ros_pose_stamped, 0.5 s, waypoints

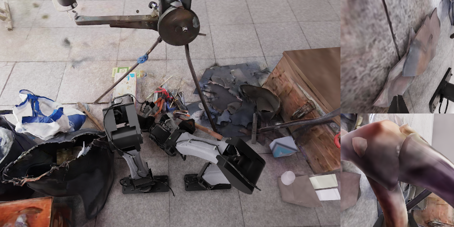R 237 -74 114, 76 -52 -40, 24 -34 91, 24. L 239 80 39, -11 -70 -70, -26 -66 71, 0. Camera -127 40 905, 46 -3 -88, -4 -100 1
right_pose: {position: {x: 0.2369, y: -0.0739, z: 0.1140}, orientation: {x: 0.766, y: 0.334, z: 0.292, w: 0.465}}
right_gripper: {position: 0.0237}
left_pose: {position: {x: 0.2391, y: 0.0799, z: 0.0390}, orientation: {x: 0.911, y: -0.144, z: -0.002, w: 0.387}}
left_gripper: {position: 0.0000}

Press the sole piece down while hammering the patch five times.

right_pose: {position: {x: 0.2376, y: -0.0727, z: 0.1139}, orientation: {x: 0.767, y: 0.330, z: 0.297, w: 0.463}}
right_gripper: {position: 0.0000}
left_pose: {position: {x: 0.2314, y: 0.0773, z: 0.0428}, orientation: {x: 0.904, y: -0.141, z: -0.018, w: 0.402}}
